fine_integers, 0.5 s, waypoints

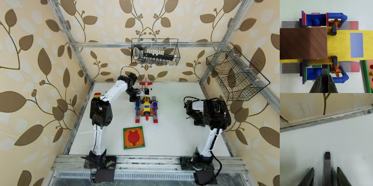R 271 -447 19, -18 -74 -64, -97 26 -2, 34. L 389 59 156, -1 -44 -90, -100 0 2, 9. Camera -124 31 871, 64 3 -77, 2 -100 -2
27112,-44685,1851,14378,-18878,6914,3350,38852,5873,15599,19628,-19583,4415,898

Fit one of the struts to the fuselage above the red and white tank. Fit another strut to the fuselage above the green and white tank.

26799,-44726,944,14522,-18648,6699,3428,39074,5895,14904,19809,-19434,4315,0
